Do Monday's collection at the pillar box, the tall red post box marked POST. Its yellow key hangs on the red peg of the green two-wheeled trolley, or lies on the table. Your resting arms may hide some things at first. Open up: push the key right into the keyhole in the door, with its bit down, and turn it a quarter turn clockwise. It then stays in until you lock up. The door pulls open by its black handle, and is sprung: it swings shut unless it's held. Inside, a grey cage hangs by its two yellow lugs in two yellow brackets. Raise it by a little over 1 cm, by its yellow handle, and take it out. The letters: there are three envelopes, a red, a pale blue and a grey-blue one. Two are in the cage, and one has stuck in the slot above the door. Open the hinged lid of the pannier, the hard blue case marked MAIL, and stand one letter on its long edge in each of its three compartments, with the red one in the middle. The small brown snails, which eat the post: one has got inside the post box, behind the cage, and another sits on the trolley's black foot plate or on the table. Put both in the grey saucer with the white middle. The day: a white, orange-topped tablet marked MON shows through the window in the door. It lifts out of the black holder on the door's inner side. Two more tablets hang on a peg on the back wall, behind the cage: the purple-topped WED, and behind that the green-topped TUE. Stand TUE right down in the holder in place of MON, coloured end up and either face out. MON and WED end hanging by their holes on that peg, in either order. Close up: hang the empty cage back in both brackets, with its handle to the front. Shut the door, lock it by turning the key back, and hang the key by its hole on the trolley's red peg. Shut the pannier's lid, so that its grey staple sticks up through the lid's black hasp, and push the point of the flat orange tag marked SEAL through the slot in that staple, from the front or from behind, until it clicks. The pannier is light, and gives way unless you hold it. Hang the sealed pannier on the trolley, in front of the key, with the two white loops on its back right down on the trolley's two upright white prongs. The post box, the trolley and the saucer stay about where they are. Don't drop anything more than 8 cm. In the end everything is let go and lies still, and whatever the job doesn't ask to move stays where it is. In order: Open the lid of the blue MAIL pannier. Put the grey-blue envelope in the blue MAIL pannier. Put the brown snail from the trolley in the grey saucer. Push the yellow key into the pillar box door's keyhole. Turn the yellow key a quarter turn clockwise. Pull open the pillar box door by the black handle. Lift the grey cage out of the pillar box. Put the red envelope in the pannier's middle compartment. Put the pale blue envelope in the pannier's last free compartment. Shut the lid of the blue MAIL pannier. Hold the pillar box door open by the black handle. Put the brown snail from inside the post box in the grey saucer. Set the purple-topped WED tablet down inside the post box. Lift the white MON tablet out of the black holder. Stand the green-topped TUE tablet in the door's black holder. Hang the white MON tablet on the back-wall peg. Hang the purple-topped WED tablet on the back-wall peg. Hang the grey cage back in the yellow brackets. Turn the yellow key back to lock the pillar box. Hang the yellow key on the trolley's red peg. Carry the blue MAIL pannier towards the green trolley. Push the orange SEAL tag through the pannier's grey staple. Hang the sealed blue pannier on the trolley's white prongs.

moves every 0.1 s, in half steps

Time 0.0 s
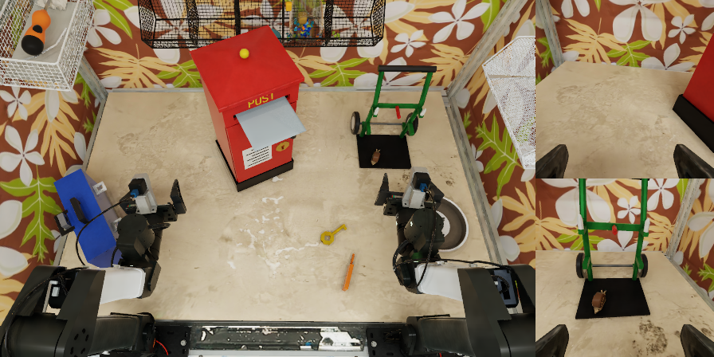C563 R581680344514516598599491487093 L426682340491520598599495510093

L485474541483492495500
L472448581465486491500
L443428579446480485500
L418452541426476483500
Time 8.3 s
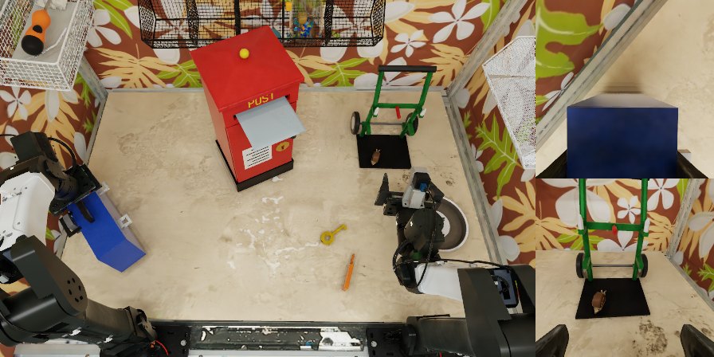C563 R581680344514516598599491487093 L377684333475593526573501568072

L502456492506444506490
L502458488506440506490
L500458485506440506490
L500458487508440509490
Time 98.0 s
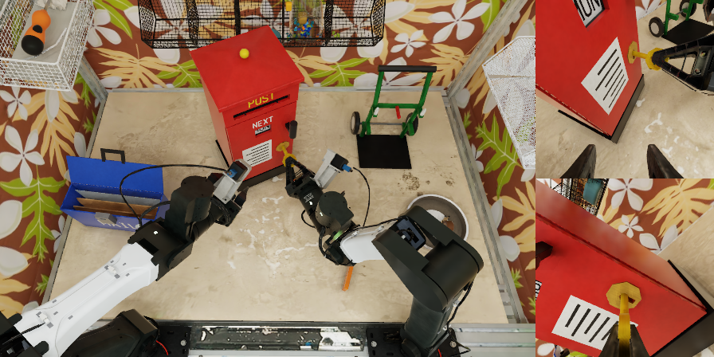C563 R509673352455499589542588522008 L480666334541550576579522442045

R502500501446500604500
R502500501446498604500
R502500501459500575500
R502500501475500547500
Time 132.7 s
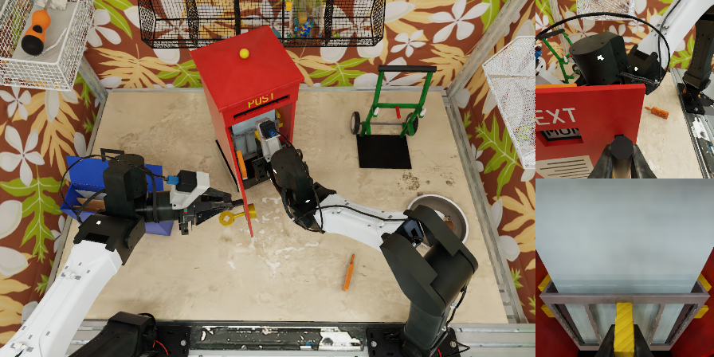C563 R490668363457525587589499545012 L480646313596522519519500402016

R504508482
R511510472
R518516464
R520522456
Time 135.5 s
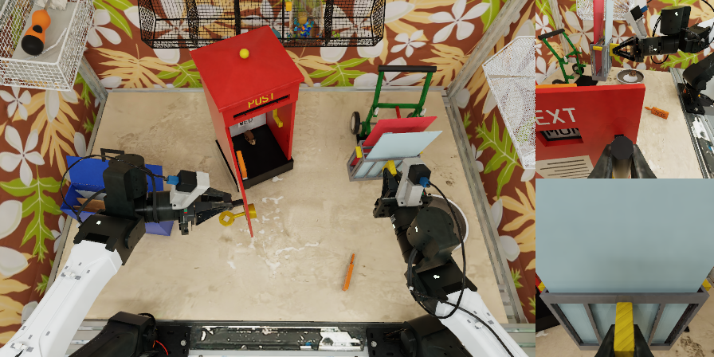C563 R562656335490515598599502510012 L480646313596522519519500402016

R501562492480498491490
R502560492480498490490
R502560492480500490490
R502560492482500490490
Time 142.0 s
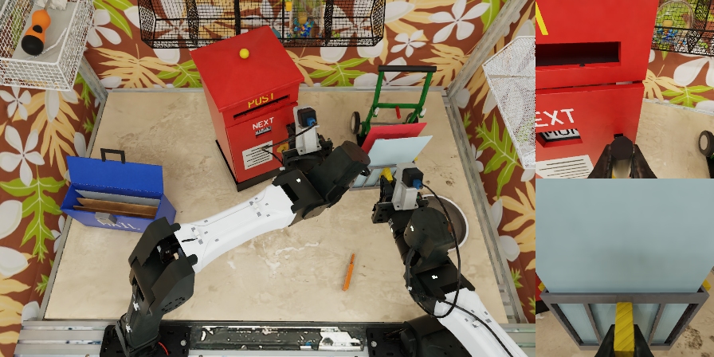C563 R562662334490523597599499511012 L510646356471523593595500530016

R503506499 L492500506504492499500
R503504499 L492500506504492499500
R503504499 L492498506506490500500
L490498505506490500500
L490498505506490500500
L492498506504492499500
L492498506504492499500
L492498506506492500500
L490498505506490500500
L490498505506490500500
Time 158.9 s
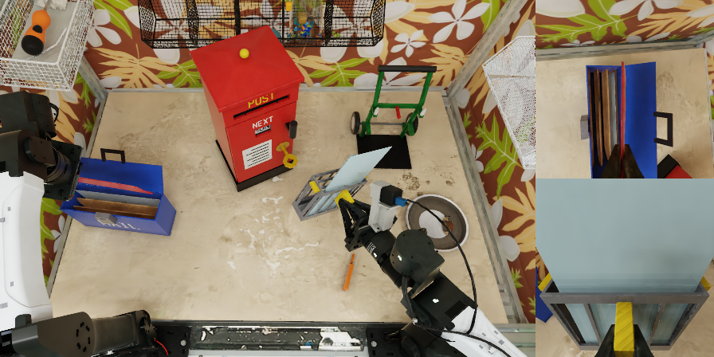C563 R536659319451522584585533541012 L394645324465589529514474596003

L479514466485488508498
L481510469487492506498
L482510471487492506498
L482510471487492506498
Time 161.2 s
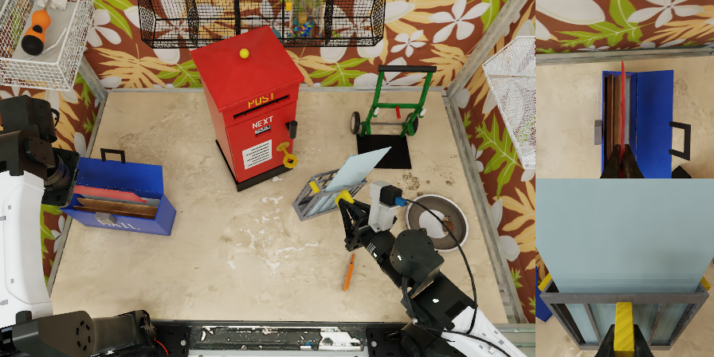C563 R536659318451522584585533541012 L392647320461589522510480598003

hold
L501496498
L501496498
L501494498
L501496498
L504500501
L505506504499502502498
L508508507
L508508509499502502498
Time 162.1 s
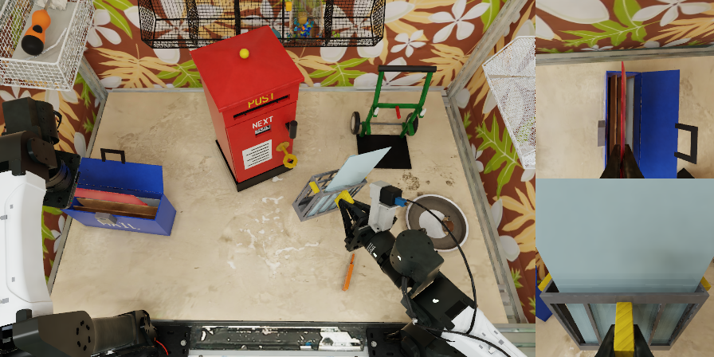C563 R536659318451522584585533541012 L392648319461590520510483598003

L508508513499500502498
L508510515
L508516515499500504498
L507516517
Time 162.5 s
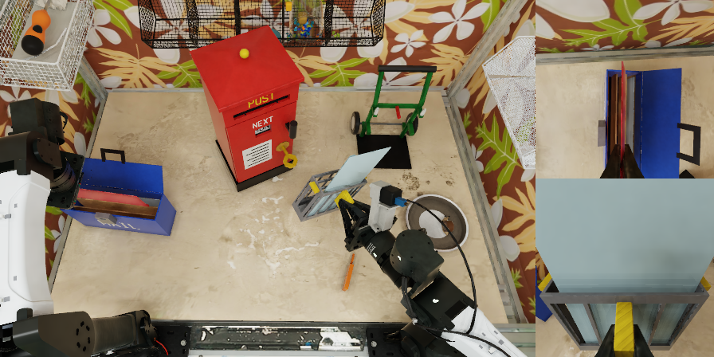C563 R536659318451522584585533541012 L393649319460590519510484598003

L507518517
L507516519499500502498
L507520519497500503498
L507516519
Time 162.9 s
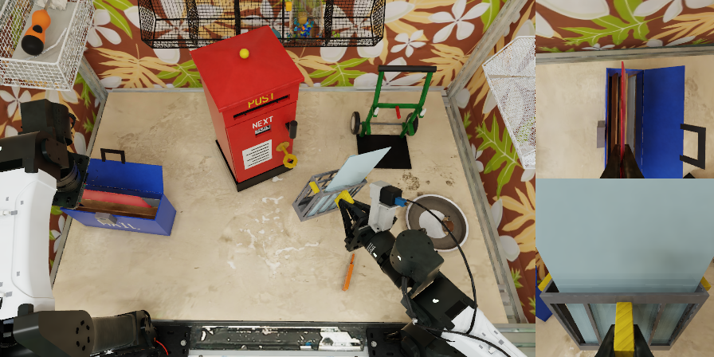C563 R536659318451522584585533541012 L393651320459589517510485598003

L507518519497500501498
L509518518496500501498
L512518516
L512516516
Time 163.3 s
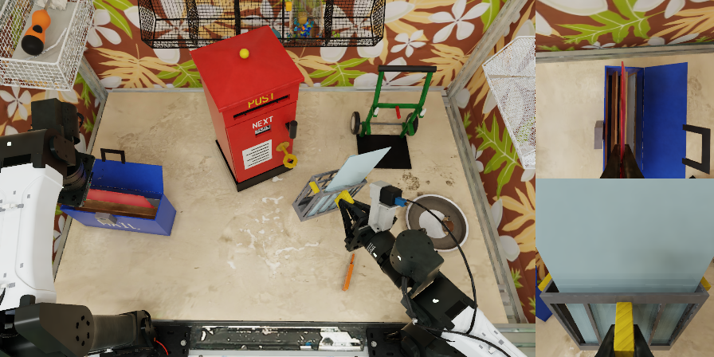C563 R536659318451522584585533541012 L394653321458590515510487599003

L512516514496500501498
L510518514
L512520514493500502498
L511516512494500500498
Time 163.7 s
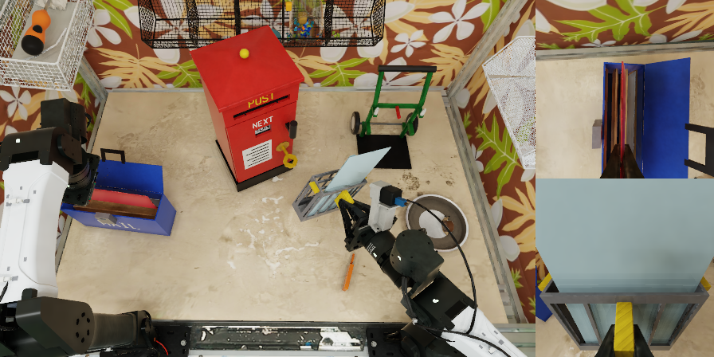C563 R536659318451522584585533541012 L395655322458590514509489599003

L506518513494500500498
L505518512494500500498
L503518511492502499498
L505516512494502498498
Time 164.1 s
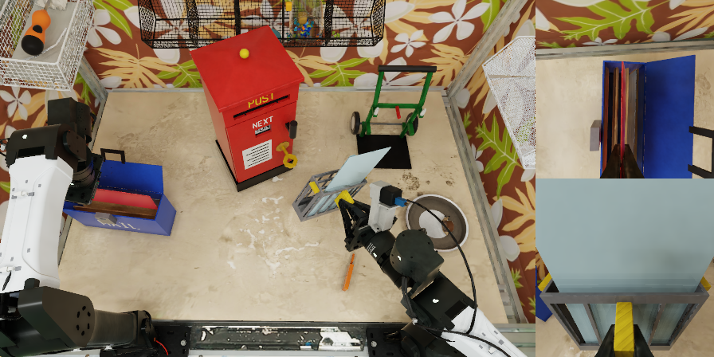C563 R536659318451522584585533541012 L395658323458590511509492599003

L505518512494502498498
L503518511494502498498
L502520513492502498498
L502520513492502498498
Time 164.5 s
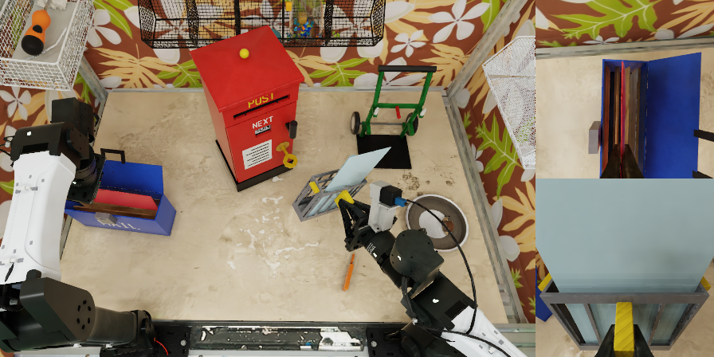C563 R536659318451522584585533541012 L395660324458591508509495599003

L502518513492502498498
L502516513494502498498
L501516515494502498498
L502514513
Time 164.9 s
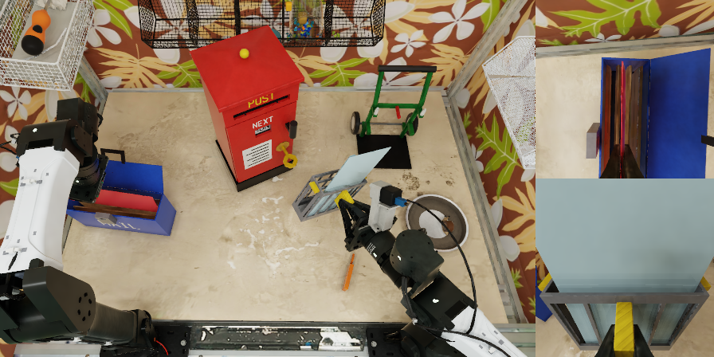C563 R536659318451522584585533541012 L395662325459591505509499600003

L501514515497502497498
L501516515497502497498
L500520515495504494498
L500518513495504494498
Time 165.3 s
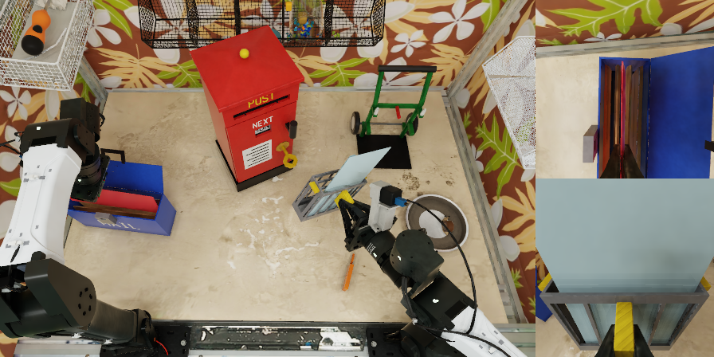C563 R536659318451522584585533541012 L395664325459591503509500600003

L499518510498504493498
L501520511499504491498
L501526511497504491498
L503526509497504491498
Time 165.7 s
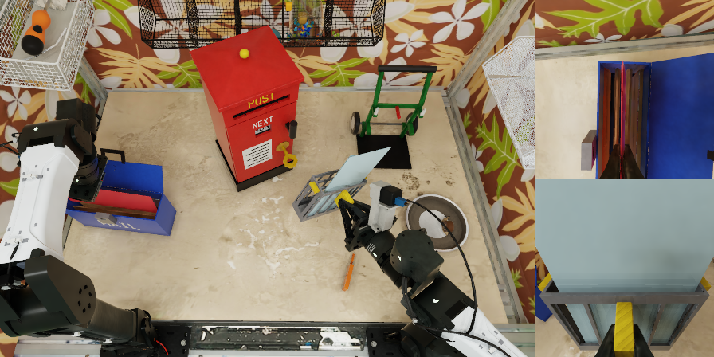C563 R536659318451522584585533541012 L393665326460591503509501600003

L504528508497504489498
L504530508497504489498
L504530508497502489498
L505526510499504489498
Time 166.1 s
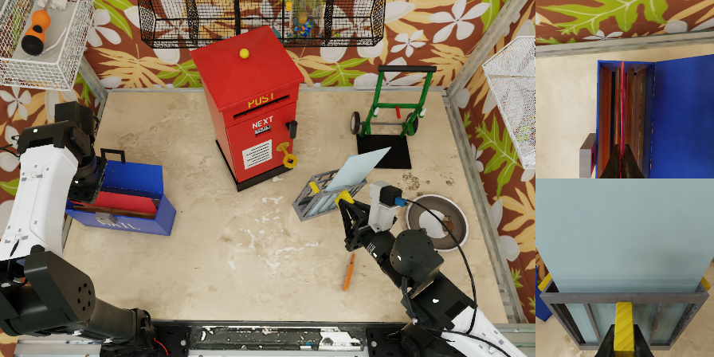C563 R536659318451522584585533541012 L392668326462592502509501600003

L505528510499504489498
L503528509497504489498
L503530509497504489498
L505526510499504489498
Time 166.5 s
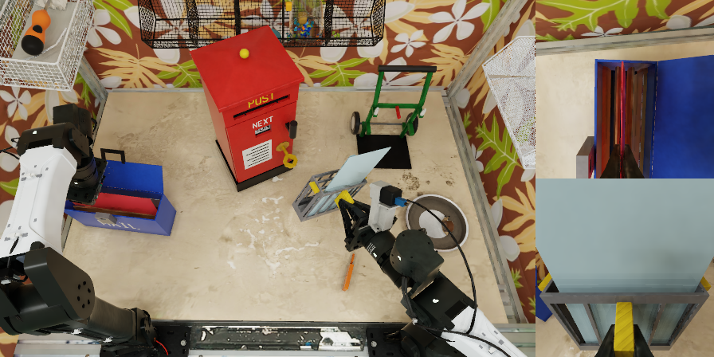C563 R536659318451522584585533541012 L392670326464593502509501600003

L503528509499504489498
L503528509499504489498
L503528511499504489498
L503526509499504491498
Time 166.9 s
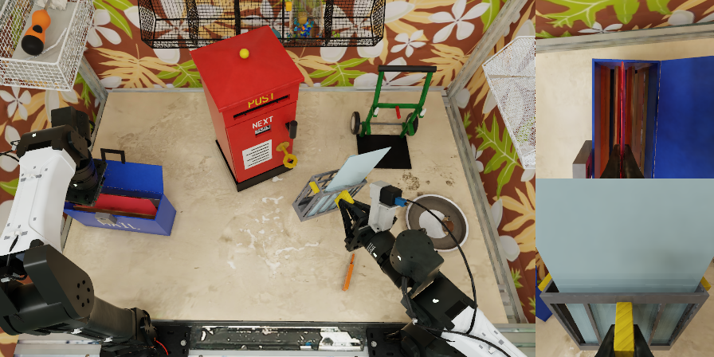C563 R536659318451522584585533541012 L391673326467594502509501600003

L503528509499502491498
L503530509498502493498
L503532509498502493498
L503528509498504493498
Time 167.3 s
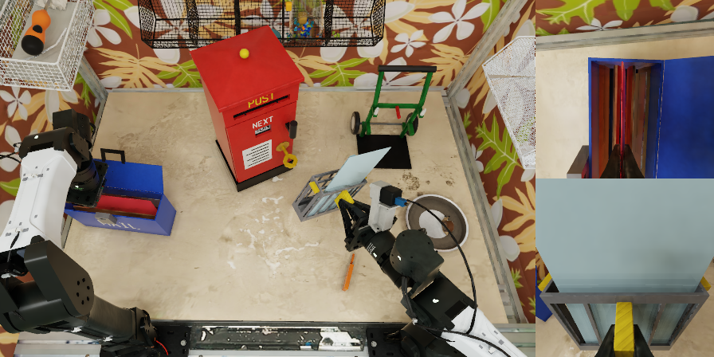C563 R536659318451522584585533541012 L391675326468595502509501600003

L504526508500504494498
L504526508500502494498
L504528508500502494498
L505524510500502494498
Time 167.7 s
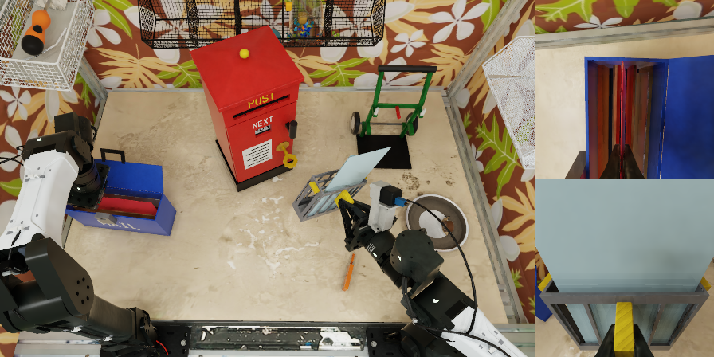C563 R536659318451522584585533541012 L391678326469595502509501600003

L505526510500502494498
L503528509500502494498
L504530508498502493498
L504528508498502493498
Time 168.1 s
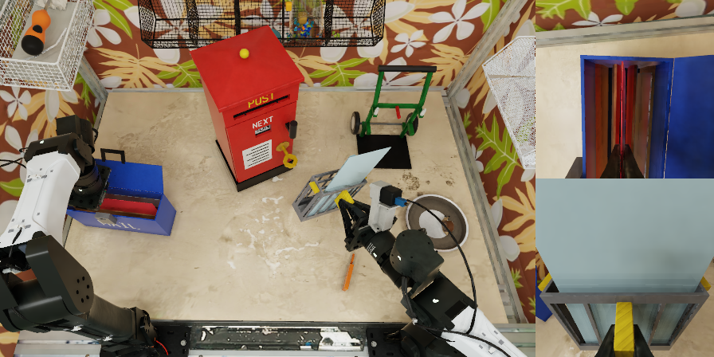C563 R536659318451522584585533541012 L391680326469595501509502600003

L504528508500504494498
L504528508500504494498
L504530508500502494498
L506524508500502494498
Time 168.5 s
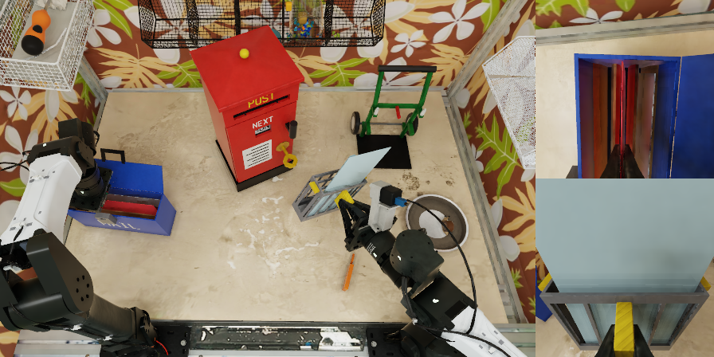C563 R536659318451522584585533541012 L390683326470595501509502600003

L506520508500502494498
L506516508500502494498
L506514508500502494498
L506514508500502494498
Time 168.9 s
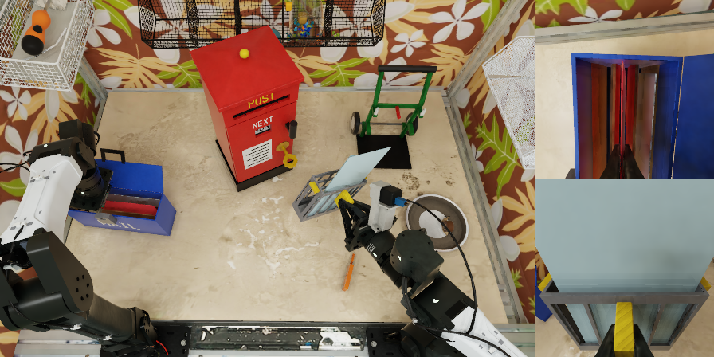C563 R536659318451522584585533541012 L390683326470595501509501600003

L506514508500502494498
L505510506
L505506504
L504502501
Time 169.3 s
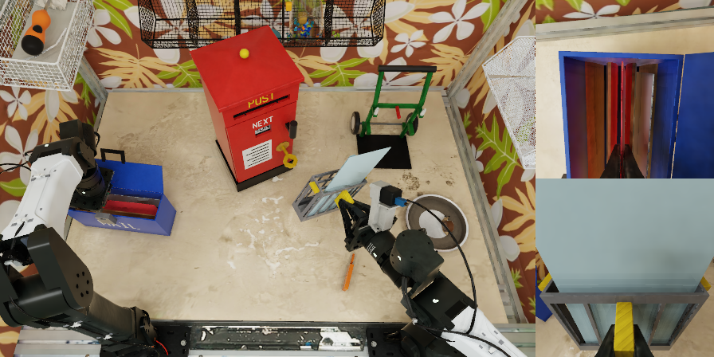C563 R536659318451522584585533541012 L391685327472596502510501600003

hold
L504500501
hold
hold
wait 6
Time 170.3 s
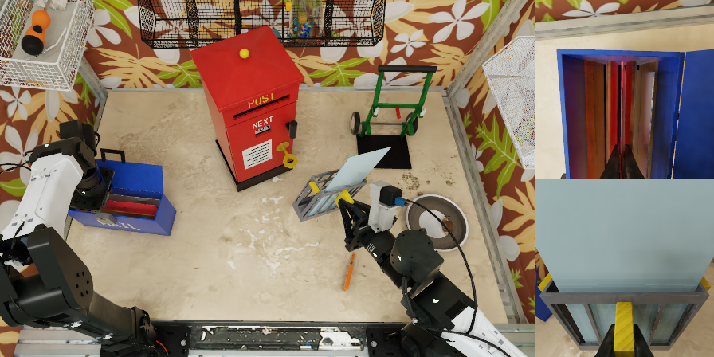C563 R536659318451522584585533541012 L391685327473596501510501600003

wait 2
L500500500500500500514
L500500500500500500509
L500500500499500502506
hold
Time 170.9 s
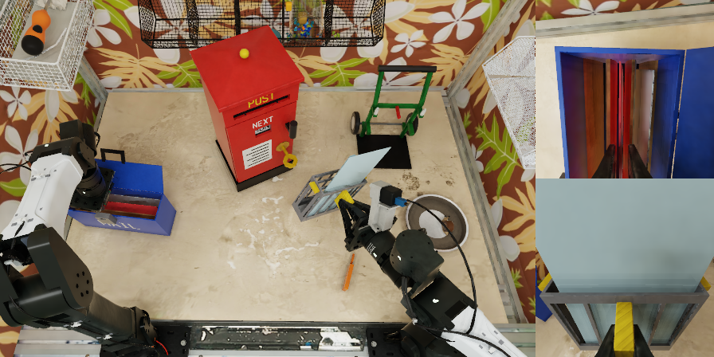C563 R536659318451522584585533541012 L391685327473596502510501600012

hold
L496498499
L496498499
L496498499
L496498499
L496468499
L496440499
L502414501501502503500
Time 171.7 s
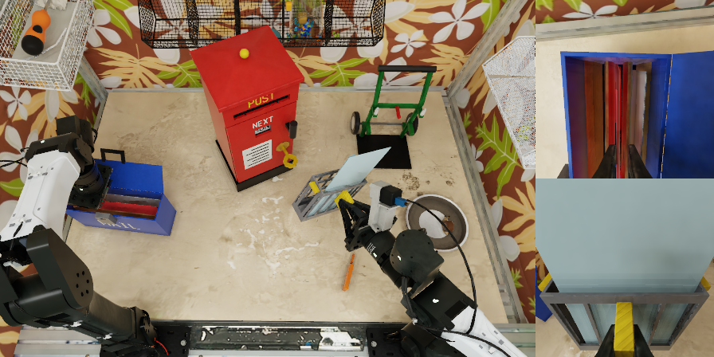C563 R536659318451522584585533541012 L391680328473596503510500600012

L509408497501506503500
L554424496510528503500
L596436501520550504500
L625440508530566503500
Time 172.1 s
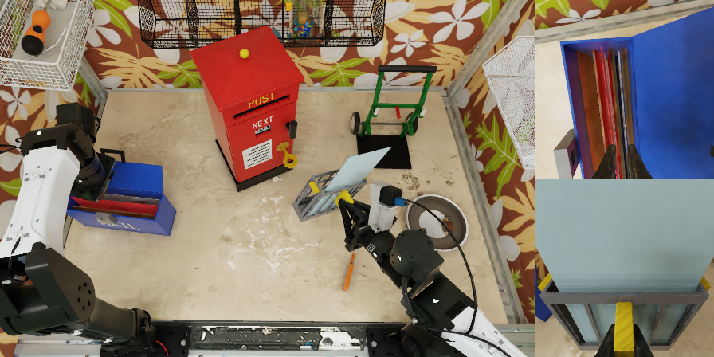C563 R536659318451522584585533541012 L400670330473595512525495597012

L632444515537572501500
L624450525542572501500
L626458532542574499500
L628456534544576499511
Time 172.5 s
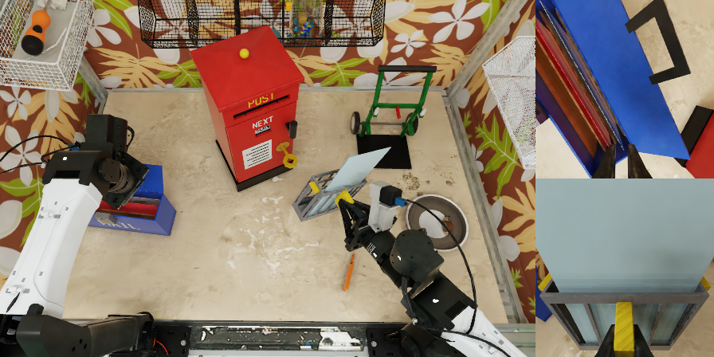C563 R536659318451522584585533541012 L420665331482591536559480579014

L631452536547576498511
L635446532551576497506
L636442529554576496500
L639436523554574496500
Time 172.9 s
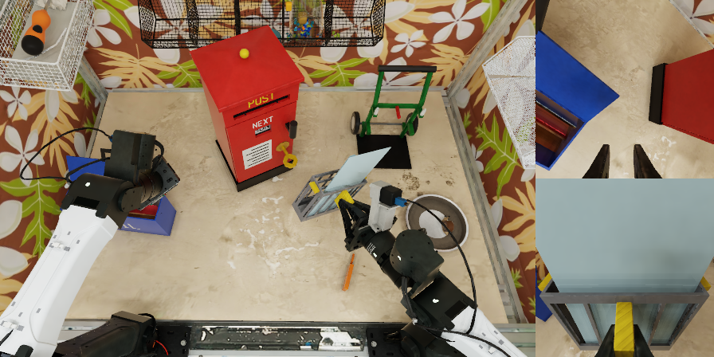C563 R536659318451522584585533541012 L441661333501583556583468546022

L640430522556574495500
L644424515559574494500
L645422506561574492500
L645416498563574493500
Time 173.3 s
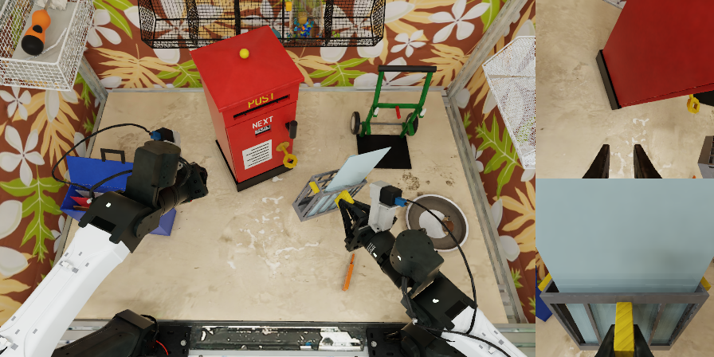C563 R536659318451522584585533541012 L462656333526570567592462505022

L645410492566572490500
L645406481569570488500
L645402473571570487500
L642400463574570486500
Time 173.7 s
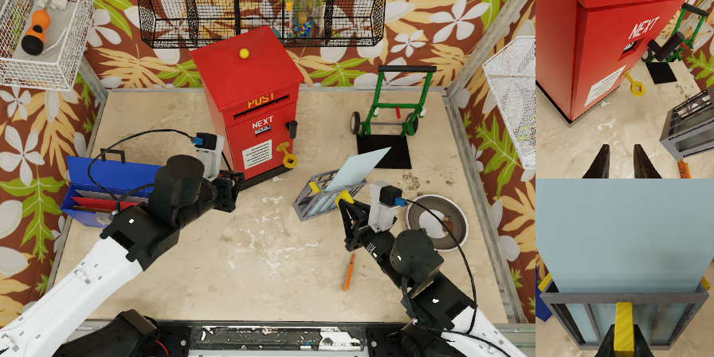C563 R536659318451522584585533541012 L484650330551553568586464463022

L640396456574568484500
L637404451577566483500
L637412445578566481500
L627434450573560483500
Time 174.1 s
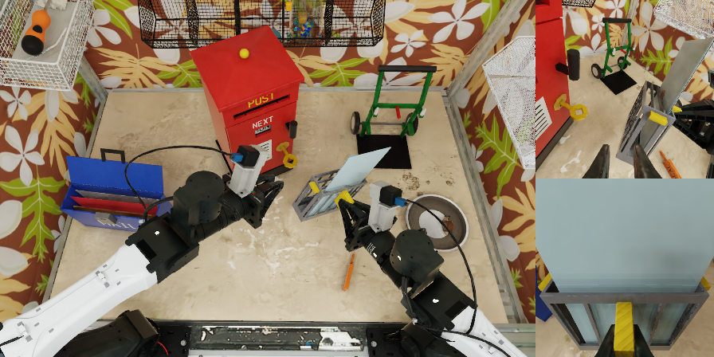C563 R536659318451522584585533541012 L505643322574532559566477429022

L615446455568554484500
L593452467560544483500
L574460473554536483500
L546458481541524484500
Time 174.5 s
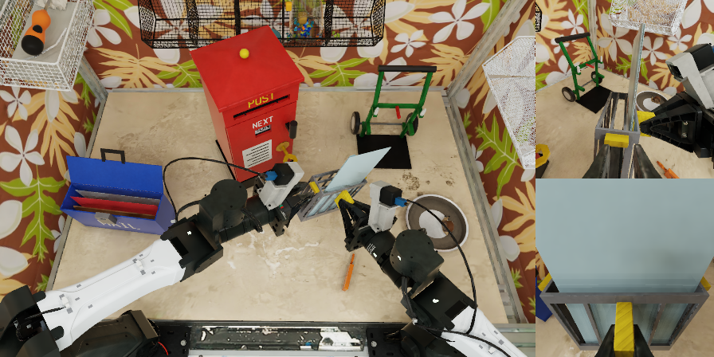C563 R536659318451522584585533541012 L519644319585521548550493414022

L526454483530516484500
L511450485522510484500
L507454485517508486500
L506462487514508488500
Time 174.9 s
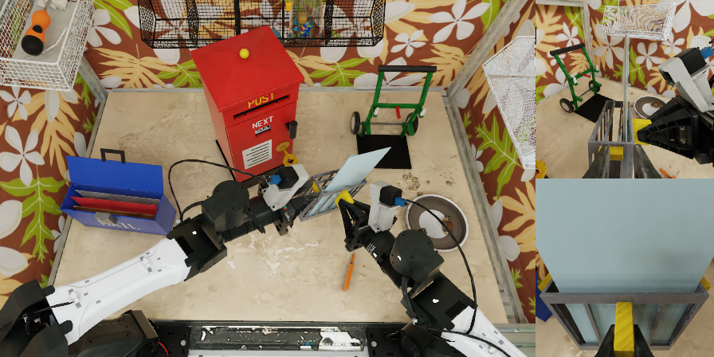C563 R536659318451522584585533541012 L521643319587516546547498412022

L505466485512508489500
L504466487512508489500
L504468487510508488500
L504468487510506488500
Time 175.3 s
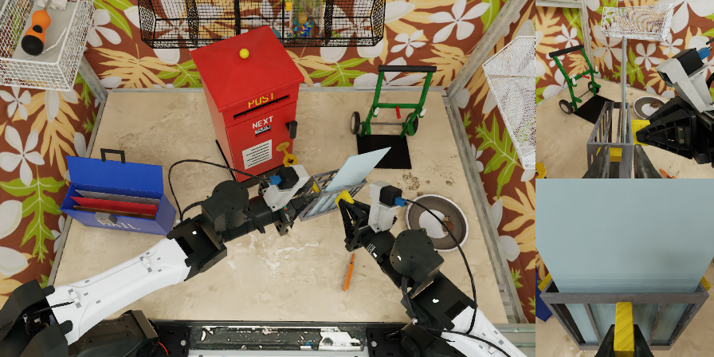C563 R536659318451522584585533541012 L521642318588516546547498412022

L504470489510506488500
L504470489509506490500
L504472489509506490500
L504472489509506490500
L504472489509506490500
L504472489509506490500
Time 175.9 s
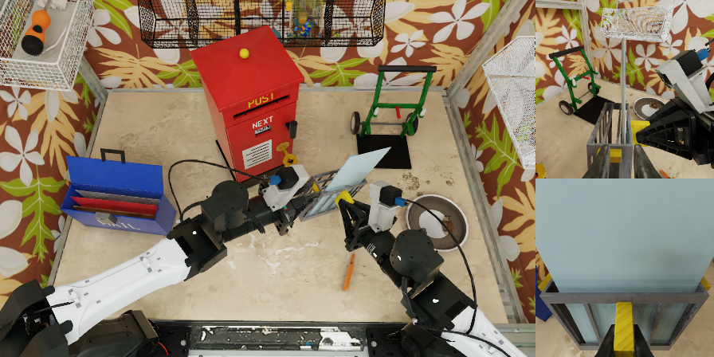C563 R536659318451522584585533541012 L521642318588515546546498411022

L504472489509506490500
L504474489509506492500
L501478490506504494500
L501484492504502495500
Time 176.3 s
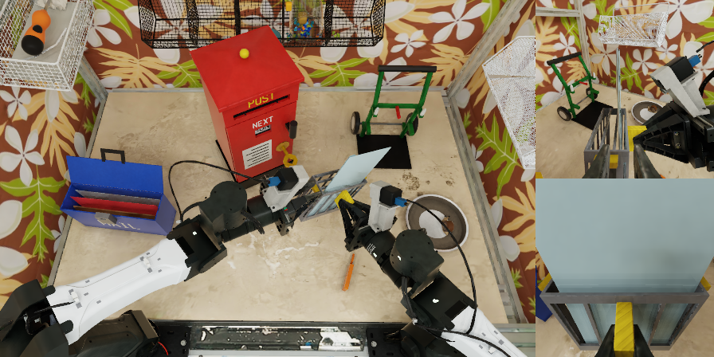C563 R536659318451522584585533541012 L521640317589512544545499411022

L500488494
L499488496
L497488497
L497490497
L497490497
L497490497
L514490509
L528492517501500496500
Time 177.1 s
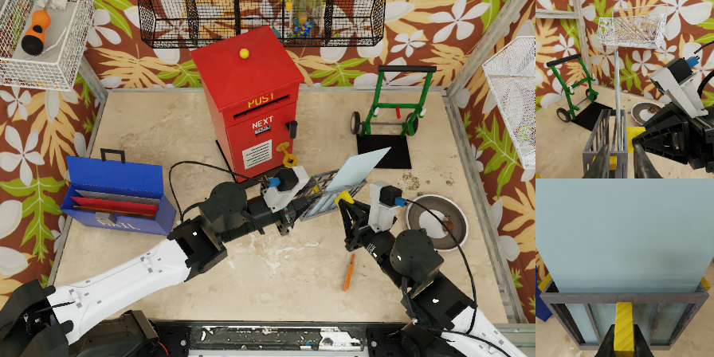C563 R536659318451522584585533541012 L522640317589511544544500410022

L531492520
L534490524
L529480520502498494500
L529474520502498492500
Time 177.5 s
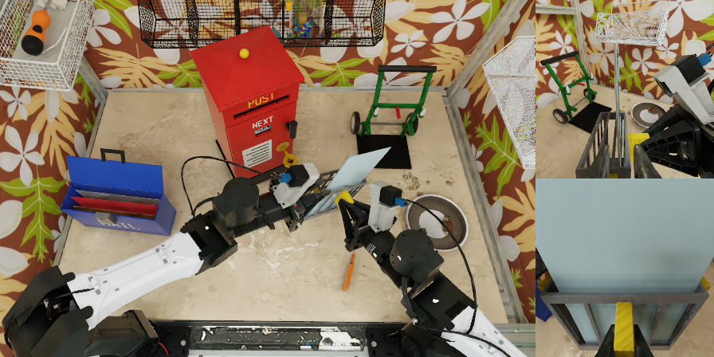C563 R536659318451522584585533541012 L526642320589512543544499410022

L522476516502498492500
L519480514502498494500
L519484514
L522482516
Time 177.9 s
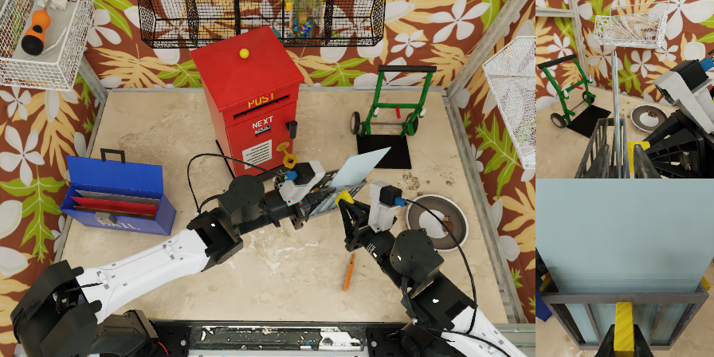C563 R536659318451522584585533541012 L529641321590511543543500410022

L524484516
L522484517
L514484515499496496500
L509484511499496496500
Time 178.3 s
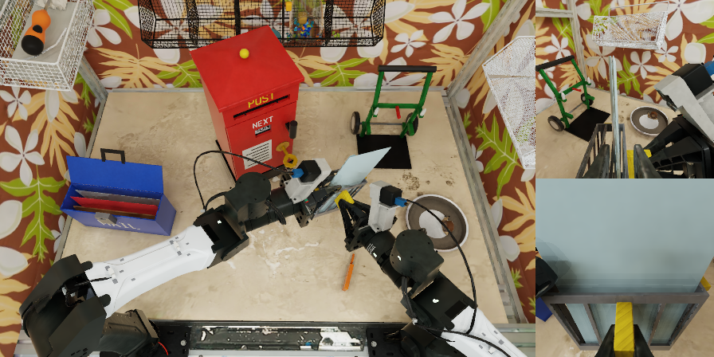C563 R536659318451522584585533541012 L531641322590511542542500409022

L507484511499496496500
L507484511499496496500
L507484511501496496500
L507484511501496496500
L505486510501496496500
L505486510499496496500
L505486510499496496500
L505486510
L505486510
L505486510
L505486510
L505486510
L505488510
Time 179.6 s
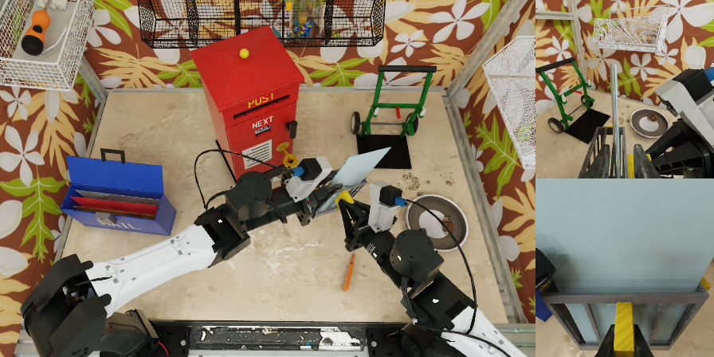C563 R536659318451522584585533541012 L532640322590509543543499410022

L504494508
L501498504
hold
hold
hold
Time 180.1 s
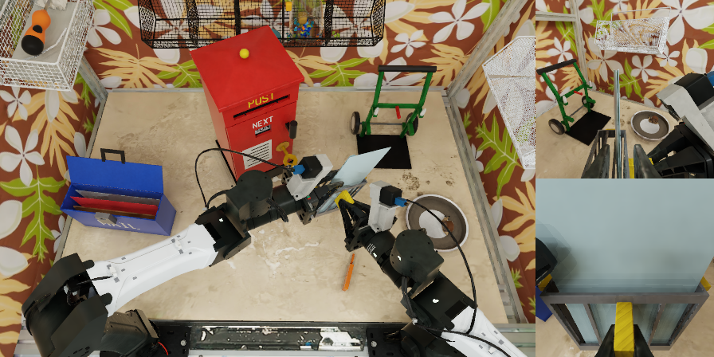C563 R536659318451522584585533541012 L532640323590509543544499410022

L499500502500498500478
L499500502500498500478
L502500501500500500492
hold
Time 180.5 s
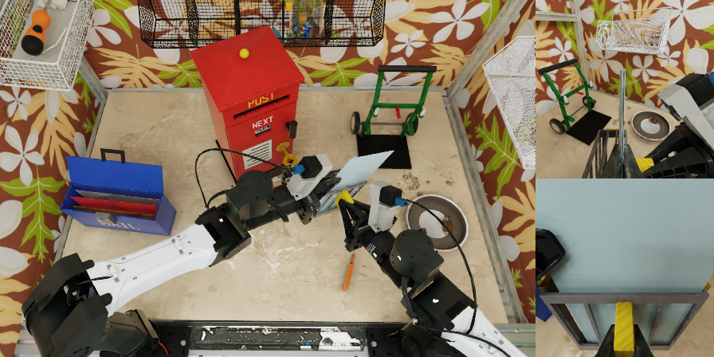C563 R536659318451522584585533541012 L532640323589509544544498410003

hold
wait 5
L509466505
L520432510
L529402514
